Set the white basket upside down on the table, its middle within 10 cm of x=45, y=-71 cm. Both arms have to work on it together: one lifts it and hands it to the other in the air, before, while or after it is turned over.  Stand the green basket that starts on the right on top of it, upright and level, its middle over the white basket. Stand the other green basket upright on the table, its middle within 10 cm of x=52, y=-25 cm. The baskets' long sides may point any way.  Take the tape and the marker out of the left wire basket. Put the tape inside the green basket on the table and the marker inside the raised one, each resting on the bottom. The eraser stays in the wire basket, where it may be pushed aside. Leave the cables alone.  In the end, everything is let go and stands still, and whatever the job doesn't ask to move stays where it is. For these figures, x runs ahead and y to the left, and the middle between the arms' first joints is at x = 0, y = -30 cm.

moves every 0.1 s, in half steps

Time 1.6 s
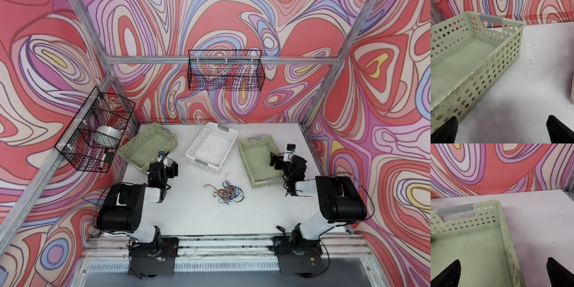C550 R589693397494530595600507504091 L437700387489542590599509508091

R499494496493508505494 L509486509496504499495
R498488490485514508494 L519470519492506499495
R494474485476526518487 L536438539486514498487
R493456483473534522490 L548412551483518497489
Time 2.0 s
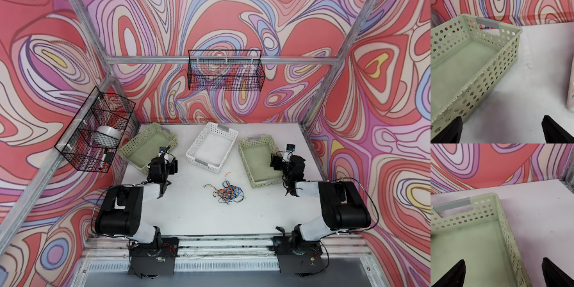C550 R588692394499538592599511497078 L439694391491545589599509506078

R495458479468542527487 L568414558471526494483
R501474467458548529492 L580436557459530494489
R503498453448554532491 L594480560444536494487
R503508441444558533495 L601524563434540494492
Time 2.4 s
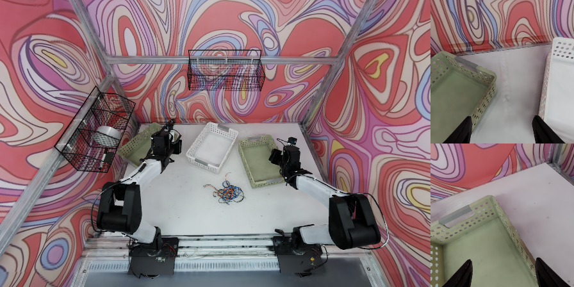C550 R585685392510553584594522475065 L451676408505553584599505491060

R501514427442560533495 L602556557430542495491
R499514417442564533500 L598558548434540494495
R498516407439568536500 L591544537443538495493
R495522402435570536500 L584532532449536496495
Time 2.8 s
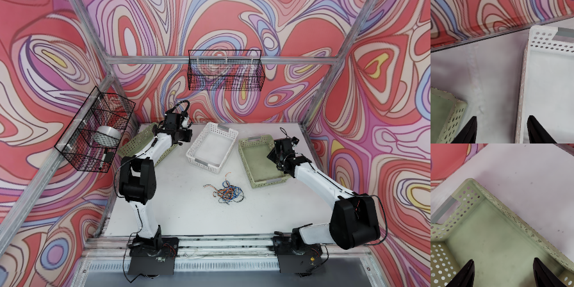C550 R582684384518575564579528445062 L466681423521573565596497473050

R493528390425576540495 L568528518457530497495
R489528376419580541495 L553530504461526496500
R485522375422576542495 L538530486467520497500
R480518374423572540500 L528526484473516498500
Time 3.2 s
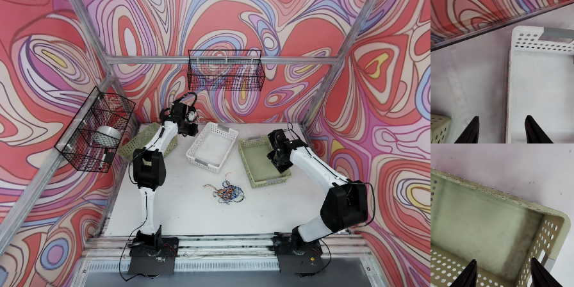C550 R579687374517594530549518415056 L473683429528581552593491464046

R483514389436558532500 L519520479480510499500
R486508407445548527500 L515514481486508498500
R495502430462532516500 L511512482490506500500
R498496450475520510500 L512510486492506499500
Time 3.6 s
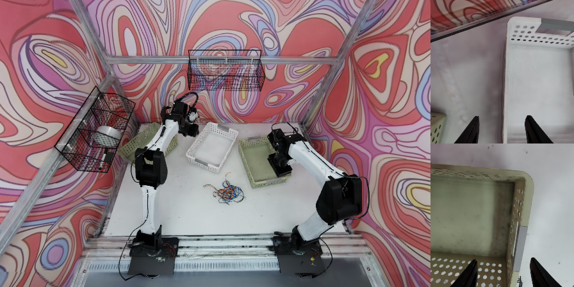C550 R577688364509599507529505405055 L474685427529583547592489463046

R501494465483512505500 L511508490494506499500
R502494473486508502500 L511506492496506499500
R505492477488506500500 L509506495
R505492481490506500500 L507504495
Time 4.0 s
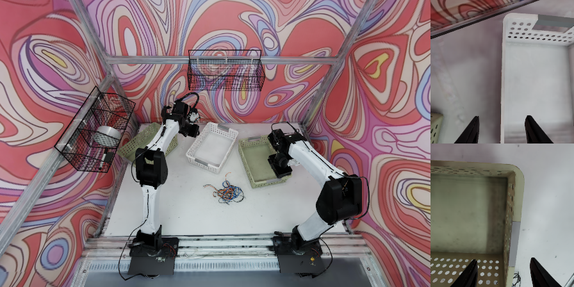C550 R576688363507600504527502404055 L475685426530584545591488461046

R505494483492504499500 L504504497
R506498485492502499500
R504502489
R501500496
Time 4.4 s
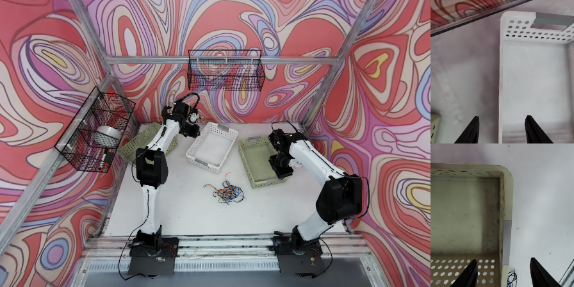C550 R577688360508600500525498403055 L475686426531584545591488460046

hold
hold
hold
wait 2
R492526499502502500492 L509530509500500500492
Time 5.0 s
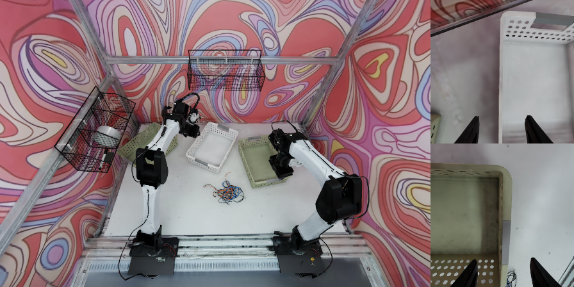C550 R577687360508600500525498403053 L475686426531584545591488460044

R486552498502504500492 L521558515500502500492
R487574496502504500495 L520586513500502500495
R490582498 L513600508
R491568505504502501490 L505582507502498500490
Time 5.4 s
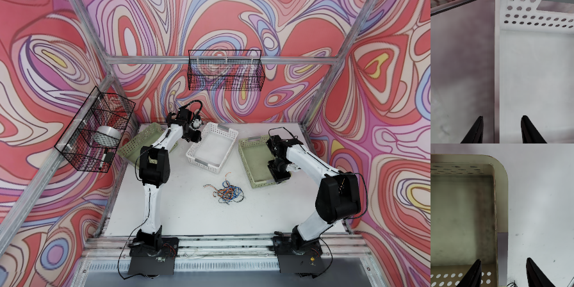C550 R577697359508600498522496403045 L478699425531586541590487459036

R491556509504500501490 L502554514508498499490
R491536509506500501489 L503522518510498498489
R493522505504500501493 L502506516508498499493
R494514501 L500500512506498499500
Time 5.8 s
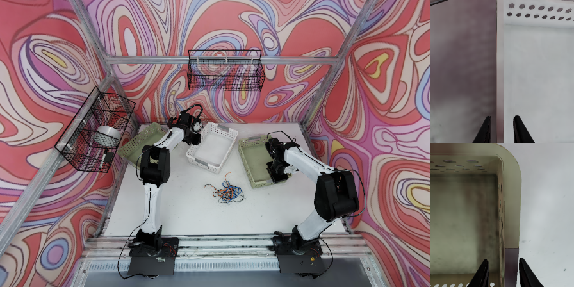C550 R577701361507600500522499402032 L478704426531585543590487459022

R493510497 L499502506
R495512495 L499504504
R495512493 L499504504
R497510492498498498495 L498506502500498500495
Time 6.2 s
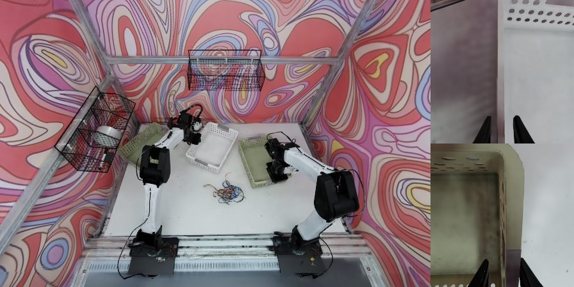C550 R576702360507600501522499402030 L478703427532584544590488459021

R497506496500498498495 L498506500500498500495
L498506498
L498504498
hold
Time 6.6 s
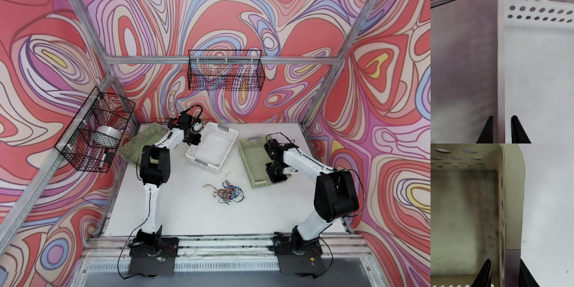C550 R576703360507600501522499403027 L478704427532584544590488459018

hold
R502500500500500500494 L498498500500498500494
R502500500500500500494 L500500500500498500494
hold
hold
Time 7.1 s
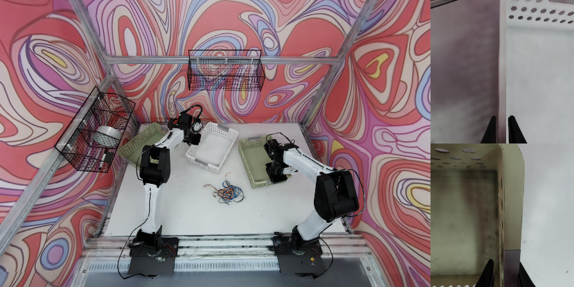C550 R576703360507600501522499403022 L478704427531584544591487460012

hold
hold
R502498500500500500478 L500498500500500500488
R502498500500500500478 L500498500500502500488
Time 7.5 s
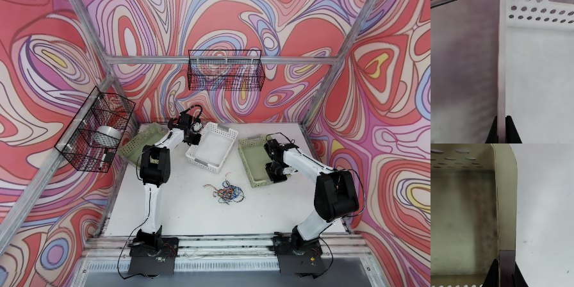C550 R575703361507600502522500402012 L478704427531584544591488460006

R502498498498500500489 L500498500500502500495
R502500490496500499489 L500498500500500500495
R502500490496500499489 L500498500500500500495
R502500490
R504500489
R502500490
R502500490
R502500490
R503500491
R503500491
R503500491
R503500491
R503500491
R503500491
R503500491
R503500491
R503500491 L500462500
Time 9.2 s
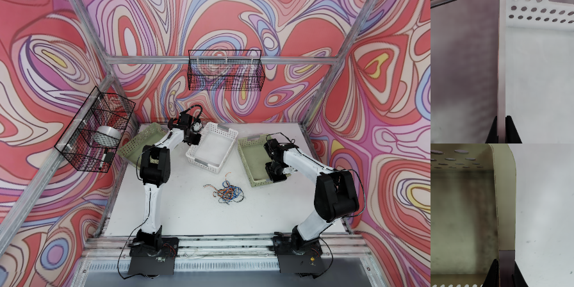C550 R575703361507600503522501402012 L478704427531584544591488460006

R503500491 L500426500
R503500493 L502376500
R501500494 L505338503
R501502494 L495336491
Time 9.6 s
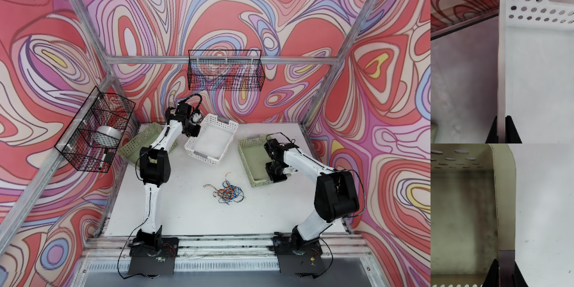C550 R575702361507600502522501402012 L478684430530583547591490460006

R501502496 L484360474498504498495
R496468499 L451408443488506500495
R488432502 L422442425484510500495
R453408521 L396458415482510499495
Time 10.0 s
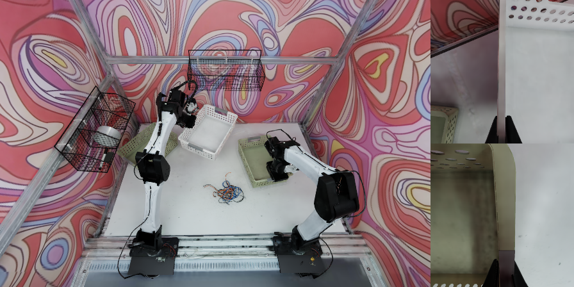C550 R575697359508600497522495403012 L470670425529585544591490459006

R414402548504498501490 L389430410491512497495
R369440579510496502490 L404394414505514493495
R340474606519498507490 L422382415513518490495
R326500616524502510490 L451400429512518488495
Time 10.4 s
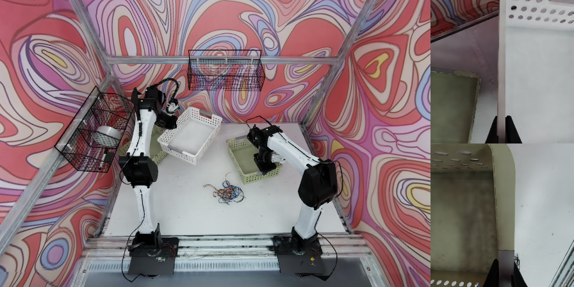C550 R558688364514599490527487405011 L450661415528586542591490459006

R322510619526504512490 L468428440506518489495
R337508608524506514490 L494454458504516489495
R351506598523506515490 L510464472504512489495
R380506577523506517490 L517470481504510489495
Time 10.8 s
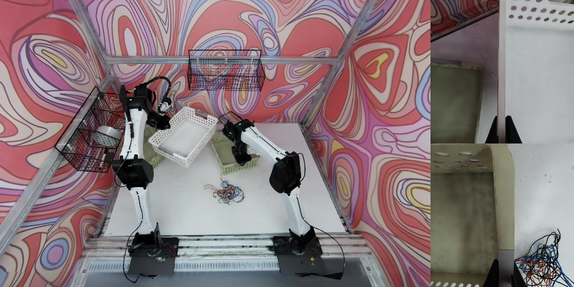C550 R534692379512599497529494405011 L446657411530587540589490456006

R405504555521506515490 L518470485506508489495
R445514525509506509490 L516468487507506491495
R464526518503504504490 L517468489509506491495
R478536512 L513470490507504491495
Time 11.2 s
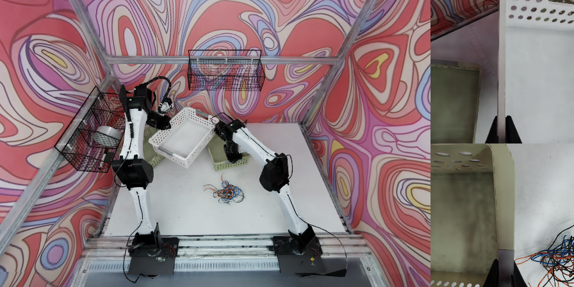C550 R526696384510600501528498404011 L447657410533586540588488454006

R483546509 L511472492507504493495
R486546502 L506480497505502495495
R484542502 L500490500
R484530502501502506490 L496496503
